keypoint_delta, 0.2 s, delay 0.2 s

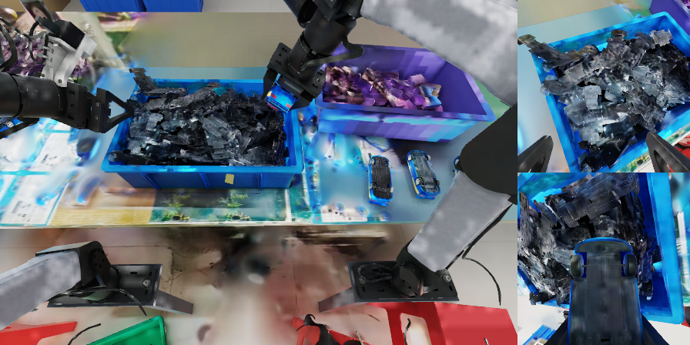R 40 336 395, -38 91 14, 87 41 -29, 49. L -279 315 355, 37 67 64, 90 -8 -43, 92. Camera 556, 1 84 54, 100 -1 0

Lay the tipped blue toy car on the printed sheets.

R480507532489487421408454434 L519519506535460483566441532
